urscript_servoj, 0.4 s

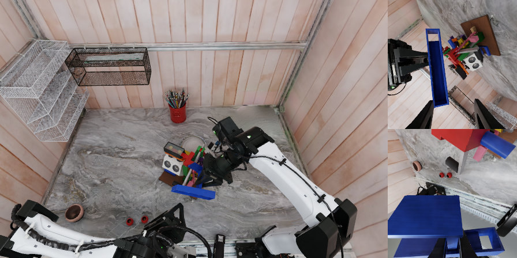R joints 31 76 80 -74 -39 42, 172 -82 236, -16 65 -74, -15 -76 -63, 13. L joints -107 87 85 -81 -63 44, 72 1 267, 83 -29 -47, -14 72 -68, 50. Camera -115 -55 858, 63 -1 -77, -3 -100 -1
servoj([0.5465, 1.3219, 1.3893, -1.2956, -0.6755, 0.7349]) # right
rq_move(224) # right
servoj([-1.8597, 1.5218, 1.4749, -1.4188, -1.0917, 0.7596]) # left
rq_move(136) # left

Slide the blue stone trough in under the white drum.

servoj([0.6935, 1.4174, 1.4631, -1.0854, -0.8878, 1.2859]) # right
rq_move(255) # right
servoj([-1.8624, 1.5345, 1.4919, -1.4378, -1.0916, 0.7720]) # left
rq_move(139) # left
